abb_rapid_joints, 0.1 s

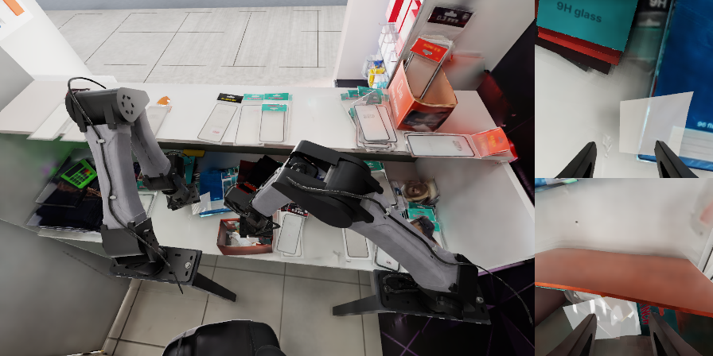R joints 68 149 84 -14 -3 60, 158 111 -269, 2 20 -98, 14 -97 -19, 50. L joints 12 139 35 28 -3 -15, 259 378 -285, 20 10 -97, 44 -90 0, 55. Camera -83 -8 474, 52 11 -84, 12 -99 -6
T_ROB_R: MoveAbsJ [67.9,148.6,83.9,-13.6,-2.6,59.8], vmax, fine, tool0;
T_ROB_R: g_MoveTo 49.6;
T_ROB_L: MoveAbsJ [11.8,139.0,34.7,27.6,-3.0,-14.6], vmax, fine, tool0;
T_ROB_L: g_MoveTo 54.9;

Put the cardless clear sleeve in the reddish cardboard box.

T_ROB_R: MoveAbsJ [68.1,137.3,82.1,-23.6,-2.6,59.8], vmax, fine, tool0;
T_ROB_R: g_MoveTo 49.5;
T_ROB_L: g_MoveTo 56.0;
